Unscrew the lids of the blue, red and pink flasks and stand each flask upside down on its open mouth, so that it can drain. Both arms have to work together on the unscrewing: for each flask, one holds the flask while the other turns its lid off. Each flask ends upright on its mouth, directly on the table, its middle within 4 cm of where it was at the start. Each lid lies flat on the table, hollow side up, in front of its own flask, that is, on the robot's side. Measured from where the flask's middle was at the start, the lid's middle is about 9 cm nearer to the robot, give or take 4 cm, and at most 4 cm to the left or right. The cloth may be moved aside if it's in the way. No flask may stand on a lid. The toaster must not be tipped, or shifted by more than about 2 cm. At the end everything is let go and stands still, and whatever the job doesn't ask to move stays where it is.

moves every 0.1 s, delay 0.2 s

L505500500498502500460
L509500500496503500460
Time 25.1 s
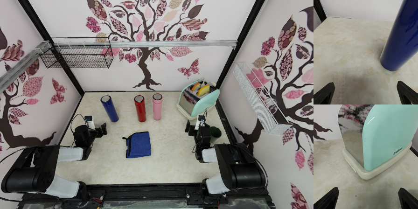C550 R563680362507528596600504492091 L404686360494542591600496508091

L523499499491508501477
L536494500488512503500
L553491497482518505500
L562496491475522507500
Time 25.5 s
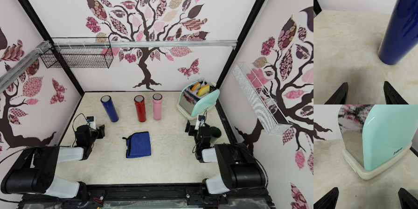C550 R563680362507528596600504492091 L408689359498549587600497505052

L571507480467527511500
L574516471462529514500
L577524459459532517500
L577531450456534521500
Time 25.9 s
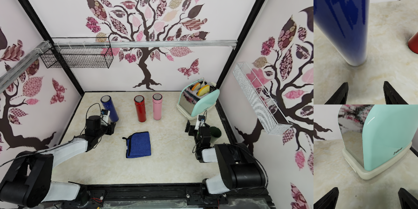C550 R563680362507528596600504492091 L430683360515564576598501480051

L569529437456534523500
L561521430458534525500
L541509428464529523500
L525502431469525521500
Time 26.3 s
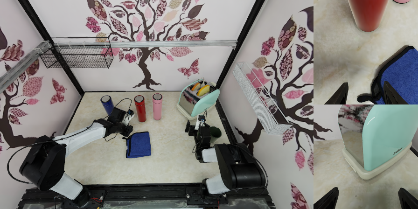C550 R563680362507528596600504492091 L459688351522589540584504445051

L506501444477517517500
L499502458483511513500
L496511476489506508500
L498517489494503504500
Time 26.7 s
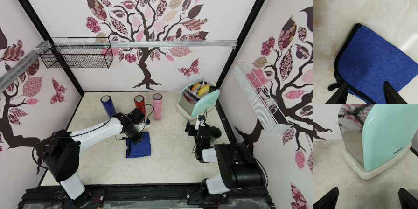C550 R563680362507528596600504492091 L472688336514598515567502426051

L502523497498502501500
L505527501500502499500
L506528501501502498500
L507526503501502497500
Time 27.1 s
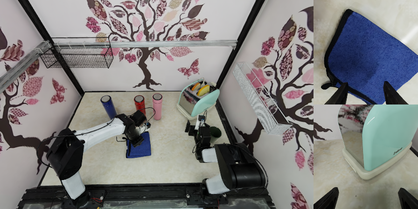C550 R563680362507528596600504492091 L470691333509599508565500424051

L507520503501502497500
L507516502501502498500
L505516500
L502516498
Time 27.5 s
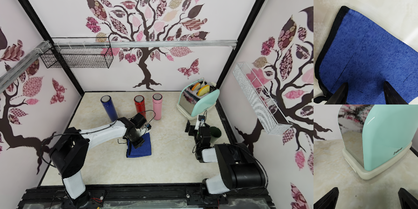C550 R563680362507528596600504492091 L472698334511599510565500424051

L500515497
L499515496
L498515495497501502500
L498515494497501502500
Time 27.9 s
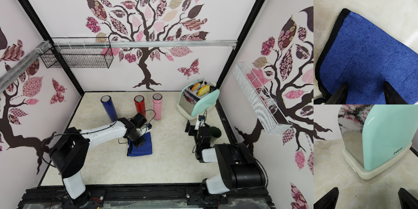C550 R563680362507528596600504492091 L473698335514598512565501424051

L498515494497501502500
L498515494497501502500
L497515494497501502500
L497515494497501503500
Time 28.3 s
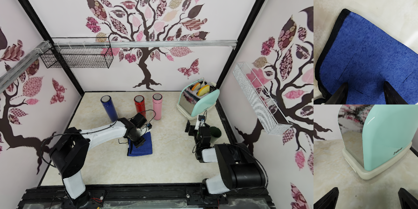C550 R563680362507528596600504492091 L473698335514598513564501424051

L497515494497501503500
L497515494497501503500
L497515494497501503500
L497515494497501503500
L497515493497501503500
R494498503501496500500 L496515490497501503500
R488497506501493501500 L496514486497501503500
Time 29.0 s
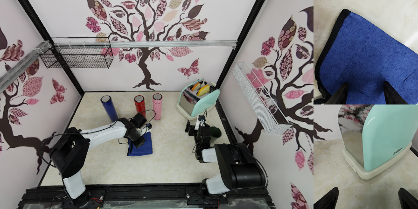C550 R563680362507528596600504492091 L473698335514598513564501424051

R472493513503482502500 L494514476497501503500
R457488519504472502500 L491513466496501503500
R442482521507461503500 L488513456495501503500
R431477518509453503500 L485514448493501504500
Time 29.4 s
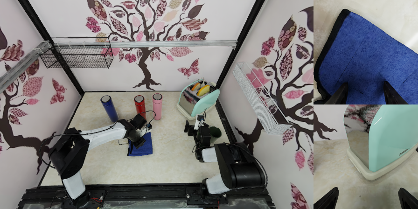C550 R559679363498528596600506500091 L474699335515597516564503423051

R429476509510450502500 L481515450491500506500
R431476500511448501500 L479515454490500507500
R441479493511454501500 L479515464490499508500
R450483490510459500500 L479515468490499508500
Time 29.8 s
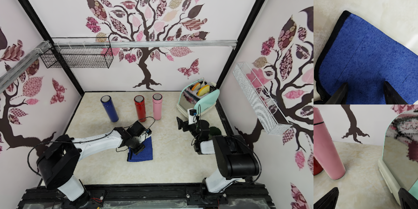C550 R541673370459520589591508540091 L474699327520596520563503423051

R460490496508470500500 L479515472489500509500
R466493504506478499500 L479515473489500509500
R472496512504487499500 L480511474489500509500
R475498515502492499500 L480507474489500509500
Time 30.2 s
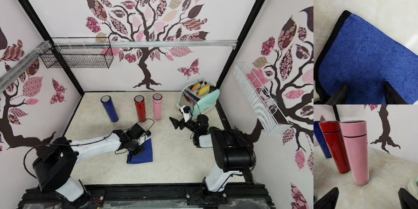C550 R528668370430511570571505570091 L474699325520596520564503423051

R482501511500495499500 L481492475489500509500
R488505508499497499500 L481478476489500509500
R494508505498498499500 L482467477490500509500
R495508503497499499500 L488456483494500505500
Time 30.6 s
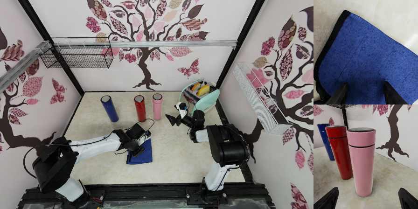C550 R522665374425508565565501576091 L473699323518597517564502423051

R495507503 L494457489498500501540
R496505502 L495464492499500500540
R496505502 L495477492498500500522
R496505503 L496484493
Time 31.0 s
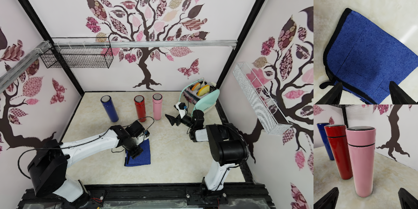C550 R521666374424509565565501576091 L470690319512599512563501423079

R497504503 L498486496
R497504503 L500486497
R497505503 L501485499
R497504503 L502485499
